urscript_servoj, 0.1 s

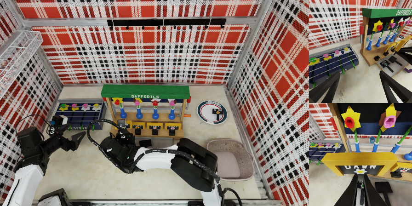R joints 68 110 67 4 55 35, 302 74 151, 92 10 -37, 10 -99 -3, 13. L joints 22 51 24 -4 48 23, 291 286 188, 81 -47 -35, -49 -87 2, 92. Camera -130 -72 877, 64 1 -77, 0 -100 -1
servoj([1.1896, 1.9223, 1.1703, 0.0703, 0.9548, 0.6106]) # right
rq_move(220) # right
servoj([0.3887, 0.8940, 0.4253, -0.0723, 0.8344, 0.3971]) # left
rq_move(2) # left

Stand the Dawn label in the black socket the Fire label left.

servoj([1.1898, 2.1795, 1.3930, 0.1061, 1.1094, 0.6839]) # right
rq_move(255) # right
servoj([0.3960, 0.8914, 0.4253, -0.0596, 0.8252, 0.3922]) # left
rq_move(0) # left
